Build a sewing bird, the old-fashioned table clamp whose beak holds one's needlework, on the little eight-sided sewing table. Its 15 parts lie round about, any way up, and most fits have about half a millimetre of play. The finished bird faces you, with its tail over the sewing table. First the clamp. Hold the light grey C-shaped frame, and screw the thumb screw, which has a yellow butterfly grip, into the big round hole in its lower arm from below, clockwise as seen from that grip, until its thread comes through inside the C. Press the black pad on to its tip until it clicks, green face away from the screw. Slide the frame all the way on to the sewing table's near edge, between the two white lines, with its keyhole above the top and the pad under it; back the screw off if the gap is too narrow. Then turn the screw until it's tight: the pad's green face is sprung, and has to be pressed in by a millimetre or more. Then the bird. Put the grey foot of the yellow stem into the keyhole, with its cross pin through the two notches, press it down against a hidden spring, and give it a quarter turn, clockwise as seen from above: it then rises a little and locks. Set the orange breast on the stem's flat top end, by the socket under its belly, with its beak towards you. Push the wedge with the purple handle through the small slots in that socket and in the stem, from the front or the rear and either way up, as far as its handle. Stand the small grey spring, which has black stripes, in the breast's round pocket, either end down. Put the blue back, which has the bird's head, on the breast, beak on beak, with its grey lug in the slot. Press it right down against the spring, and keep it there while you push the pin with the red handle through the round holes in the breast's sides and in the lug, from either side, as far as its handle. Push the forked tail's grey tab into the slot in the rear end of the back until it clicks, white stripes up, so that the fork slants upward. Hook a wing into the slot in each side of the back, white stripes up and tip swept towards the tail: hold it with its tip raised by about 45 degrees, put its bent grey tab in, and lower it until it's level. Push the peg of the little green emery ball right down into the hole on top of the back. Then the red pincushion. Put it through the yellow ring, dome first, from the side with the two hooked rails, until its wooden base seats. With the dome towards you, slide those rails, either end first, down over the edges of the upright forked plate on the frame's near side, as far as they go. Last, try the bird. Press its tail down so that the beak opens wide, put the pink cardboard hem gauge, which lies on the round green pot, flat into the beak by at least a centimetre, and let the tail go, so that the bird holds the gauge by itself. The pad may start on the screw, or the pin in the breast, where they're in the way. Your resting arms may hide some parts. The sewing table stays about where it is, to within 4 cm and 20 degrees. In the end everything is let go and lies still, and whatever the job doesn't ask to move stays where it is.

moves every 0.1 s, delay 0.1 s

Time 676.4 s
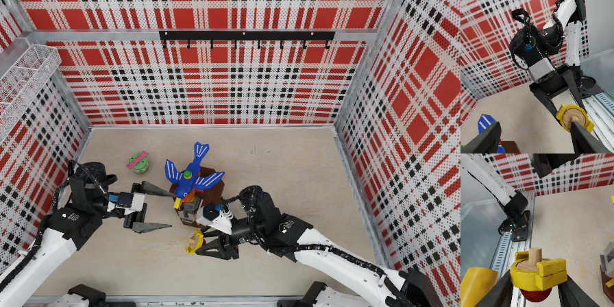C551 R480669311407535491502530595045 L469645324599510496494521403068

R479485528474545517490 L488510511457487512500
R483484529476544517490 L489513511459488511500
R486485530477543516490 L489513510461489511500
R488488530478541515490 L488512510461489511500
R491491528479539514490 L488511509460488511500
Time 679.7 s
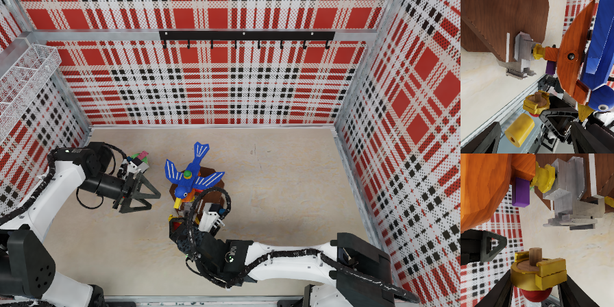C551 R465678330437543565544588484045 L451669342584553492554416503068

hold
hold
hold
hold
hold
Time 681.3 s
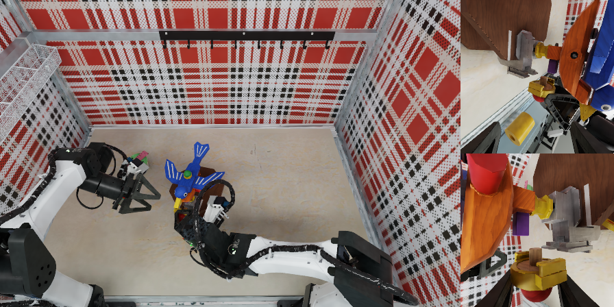C551 R468678337440543568546588485045 L451669341584554492554416503068

R498502503
R497503503499497500490
R497503502499497500490
R496503500499497500490
R496504498499497499490
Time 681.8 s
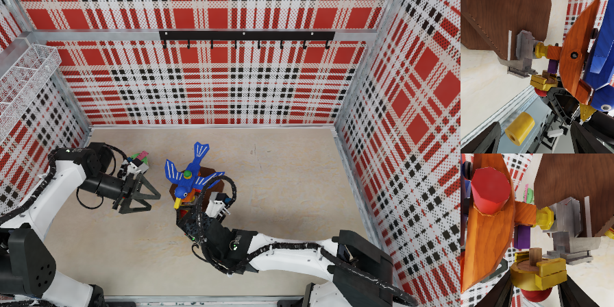C551 R469678339440542568546588486045 L451669341584554492554416503068

R496504497499497499490
R496504497499497500490
R496504497498497500490
R496504497498497500490
R496504497
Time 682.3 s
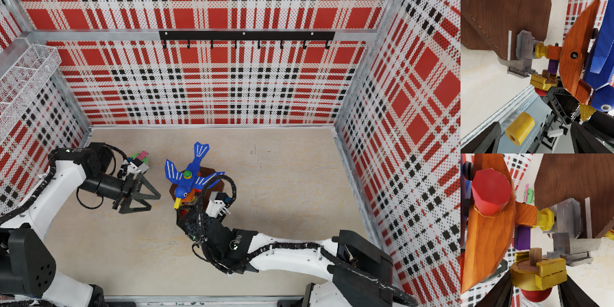C551 R469678339440542568546588486045 L451669341584554492554416503068

R496504497
R496504497
R496504497
R496504497
R496503497
R497503498
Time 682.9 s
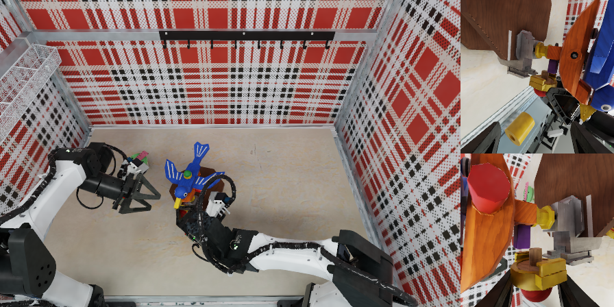C551 R469678339439543567546588486045 L451669341584554492554416503068

R498502499
R498501499
R499501500
R499501500
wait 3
R499502500
R499502500
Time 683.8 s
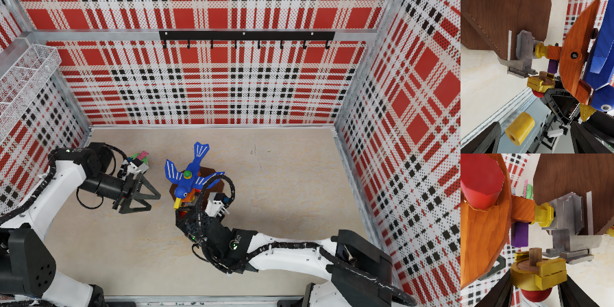C551 R468679338438543566546587486045 L451669341584554492554416503068

hold
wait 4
R500502500
R500504500
R500505500499499500490
R500506500
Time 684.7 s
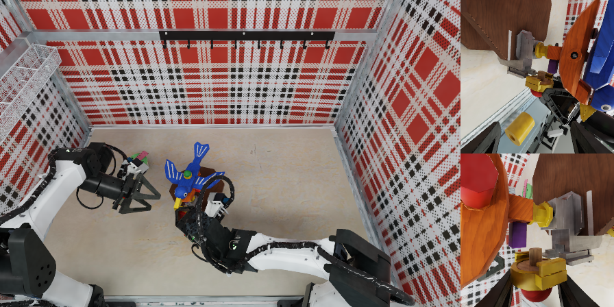C551 R468680338438543566546588486045 L451669341584554492554416503068

R500507500
R500508500
R500509500
R500508500
R500508500
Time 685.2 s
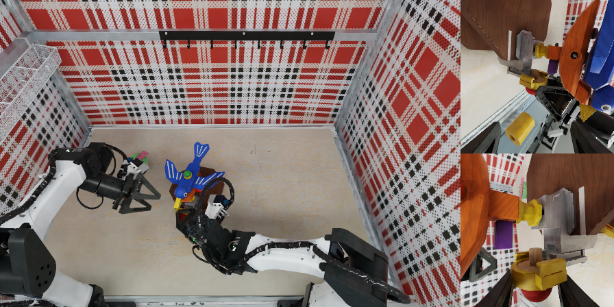C551 R468683338438544565547587486045 L451669341584554492554416503068

R500508500
R500508500
R500508500
R500506500
R500506500
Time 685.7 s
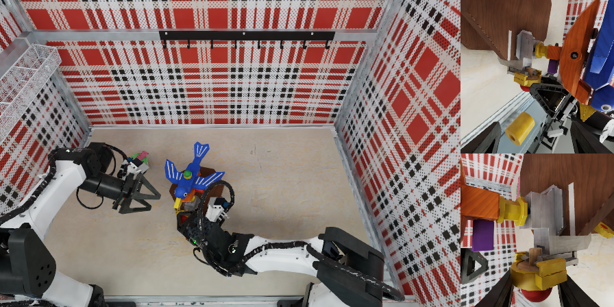C551 R468687338438544565547587486045 L451669341584554492554416503068

R499507500
R500508500
R500509500
R500506500
R500505500
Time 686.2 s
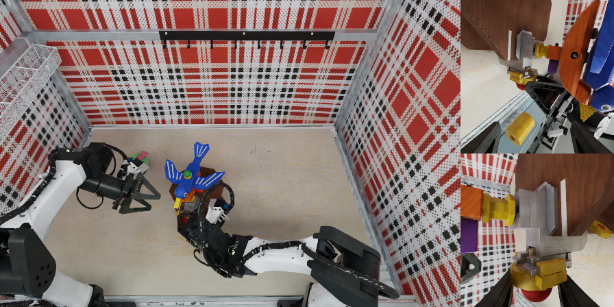C551 R468689338438543565546588486045 L451669341584554492554416503069

R500503500
hold
hold
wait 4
R500501500500500499520
R500501500500500499520
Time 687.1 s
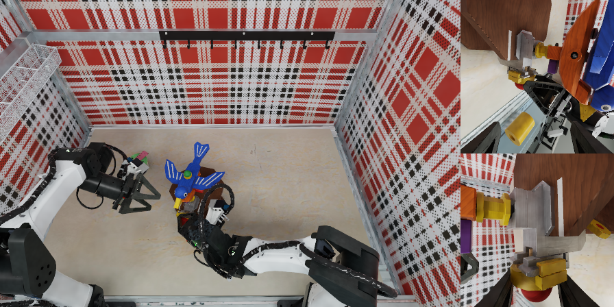C551 R468689338437543565546588486046 L451669341584554492554416503069

R500502500500500499518
hold
R500498500
R501498500
R506494494
R511491489
R514488486
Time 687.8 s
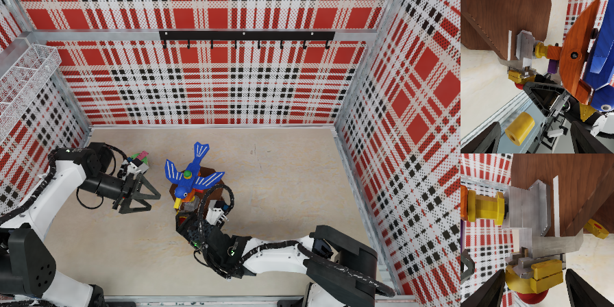C551 R469691338438544565547587485064 L451669341584554492554416503069

R512486489
R510487491
R511492492
R512494490
R512493490
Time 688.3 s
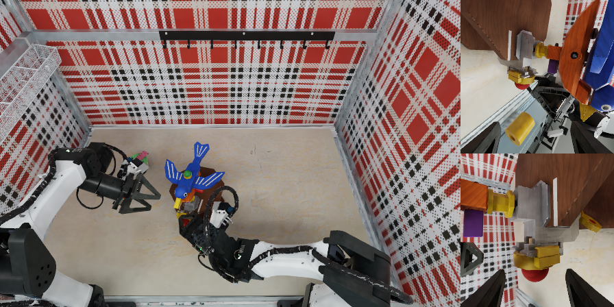C551 R471687335437543564547588487064 L451669341584554492554416503069

R512492491
R512492492
R511493492
R509495494
R508497496
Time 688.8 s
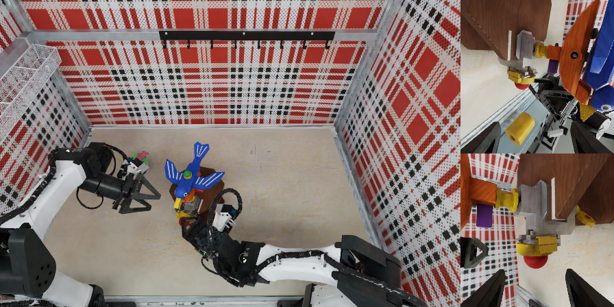C551 R473685332437543564546588487064 L451669341584554492554416503069

R507497497
R506497497
R506496498
R505495498
R505495498
R505495498
R505495498
R505495498
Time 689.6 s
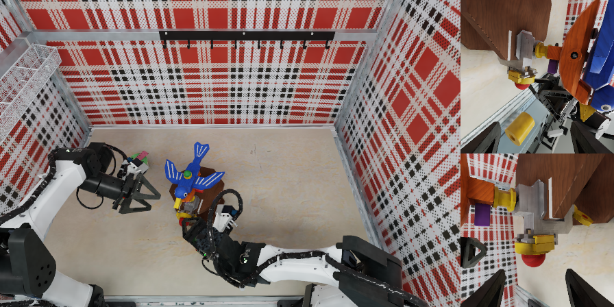C551 R474686332437544565547587486064 L451669341584554492554416503069

R504495498
R503498498
hold
hold
hold
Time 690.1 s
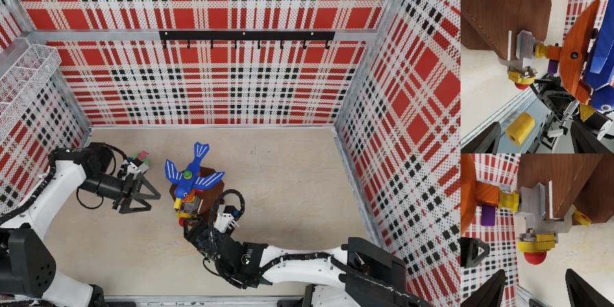C551 R475685332438544565547587486064 L451669341584554492554416503069

hold
R507495493 L489506511507500504500
R514490487 L478511521513501508500
R517471493500498498472 L461521538523502515494
R518457503501496495472 L450527550531504520494
R514453511501494492465 L443532556536505524492
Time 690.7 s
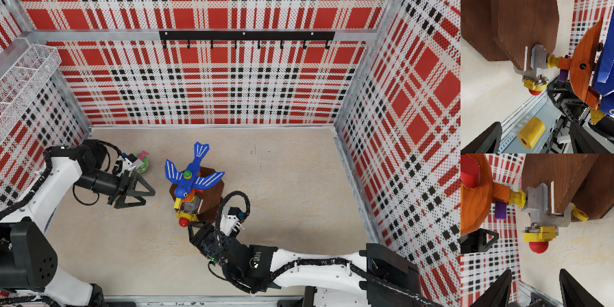C551 R480678329437543565546588487037 L442673350578562501562422492063

R510453513502492491479 L441533560539506526495
R509459511501489488474 L439533562540507527494
R510463510501488487484 L438532565541507527500
R508456516502484484500 L437532567542507528500
R506450520503480482500 L437532567542507528500
